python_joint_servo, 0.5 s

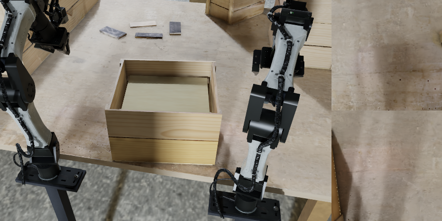R joints -12 77 97 -83 -6 -10, 275 -348 316, 47 1 -88, 0 -100 -1, 94. L joints 10 78 99 -84 7 11, 279 341 318, 47 -4 -88, -5 -100 2, 53. Camera -586 -181 855, 75 14 -64, 19 -98 0
right.servo_j([-0.209, 1.336, 1.699, -1.456, -0.113, -0.180])
right.gripper.move(0.094)
left.servo_j([0.181, 1.358, 1.729, -1.471, 0.121, 0.197])
left.gripper.move(0.053)

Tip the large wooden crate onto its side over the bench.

left.servo_j([0.000, 1.454, 1.730, -1.340, 0.290, 0.362])
left.gripper.move(0.050)
